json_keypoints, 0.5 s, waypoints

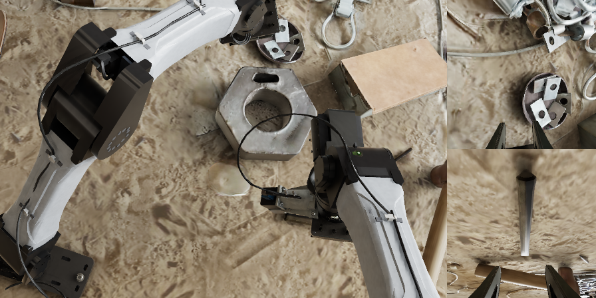R 214 -221 77, 4 -33 -94, 99 13 0, 50. L 503 15 73, 44 -10 -89, 41 -86 30, 30. Camera -2 4 851, 32 -2 -95, 30 -95 12
{"right": {"points": [209.2, -181.6, 190.2, 179.6, -225.7, 77.1, 248.5, -216.3, 76.8]}, "left": {"points": [450.3, 27.2, 180.4, 513.0, -6.4, 80.6, 492.6, 36.3, 65.7]}}

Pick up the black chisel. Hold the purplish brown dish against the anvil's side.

{"right": {"points": [210.9, -181.7, 195.5, 182.8, -222.9, 80.8, 252.6, -213.4, 81.9]}, "left": {"points": [451.9, 30.0, 192.8, 517.5, -4.5, 95.2, 497.1, 38.7, 79.2]}}
